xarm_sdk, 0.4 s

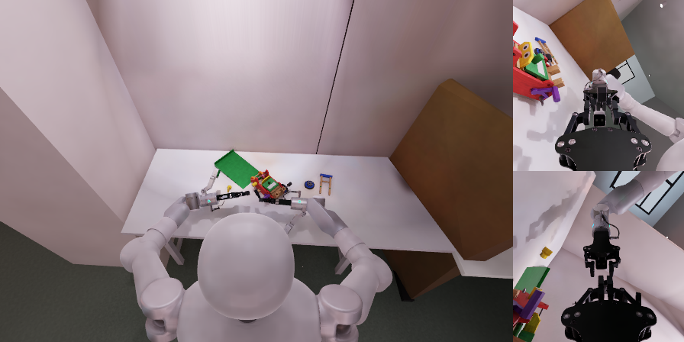R 494 -17 143, 9 100 0, -53 5 84, 5. L 522 55 152, 13 -98 13, -53 4 84, 32. Camera -122 -31 1109, 63 4 -78, 4 -100 -1
right.set_servo_cartesian([493.8, -16.5, 143.2, 90.1, 32.5, 174.8])
right.set_gripper_position(57)
left.set_servo_cartesian([521.5, 55.0, 152.4, 81.0, -31.3, 12.4])
left.set_gripper_position(391)

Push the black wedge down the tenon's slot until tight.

right.set_servo_cartesian([493.7, -16.7, 143.2, 90.0, 32.5, 174.7])
right.set_gripper_position(0)
left.set_servo_cartesian([523.2, 33.6, 157.3, 80.8, -31.3, 12.4])
left.set_gripper_position(406)
